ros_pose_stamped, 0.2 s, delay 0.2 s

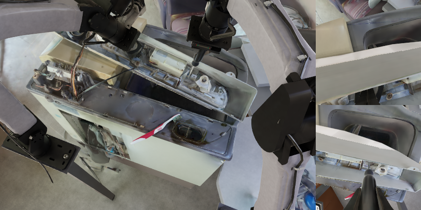R 360 -32 188, 15 15 -98, 18 -98 -12, 23. L 377 186 113, 50 -13 -86, -25 -97 0, 0. Camera -76 -77 705, 42 16 -89, 36 -93 0
right_pose: {position: {x: 0.3598, y: -0.0320, z: 0.1880}, orientation: {x: -0.991, y: -0.085, z: -0.080, w: 0.068}}
right_gripper: {position: 0.0234}
left_pose: {position: {x: 0.3766, y: 0.1858, z: 0.1134}, orientation: {x: 0.956, y: -0.121, z: 0.267, w: 0.035}}
left_gripper: {position: 0.0000}

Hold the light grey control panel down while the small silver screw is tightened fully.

right_pose: {position: {x: 0.3605, y: -0.0323, z: 0.2091}, orientation: {x: -0.987, y: -0.085, z: -0.107, w: 0.085}}
right_gripper: {position: 0.0132}
left_pose: {position: {x: 0.3716, y: 0.1890, z: 0.1028}, orientation: {x: 0.961, y: -0.119, z: 0.247, w: 0.025}}
